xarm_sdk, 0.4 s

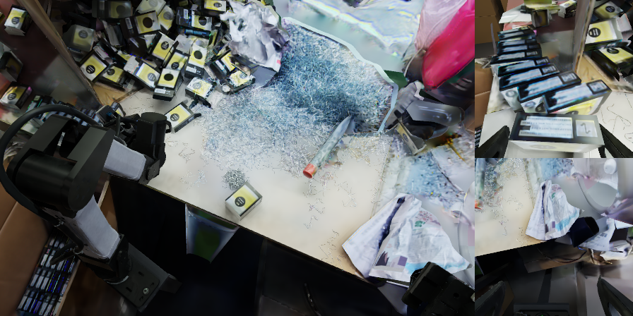R 272 -274 301, 45 2 -89, 1 -100 -2, 92. L 243 468 40, 7 93 -36, 100 -8 0, 84. Camera 89 -42 800, 34 24 -91, 58 -81 0
right.set_servo_cartesian([272.2, -274.0, 301.2, -179.0, -26.8, -0.1])
right.set_gripper_position(850)
left.set_servo_cartesian([243.5, 467.7, 40.4, -179.2, -68.7, 84.8])
left.set_gripper_position(781)

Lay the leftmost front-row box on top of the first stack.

right.set_servo_cartesian([272.2, -273.9, 301.5, -178.9, -26.8, -0.1])
left.set_servo_cartesian([247.4, 466.1, 33.9, -177.2, -67.3, 81.2])
left.set_gripper_position(666)
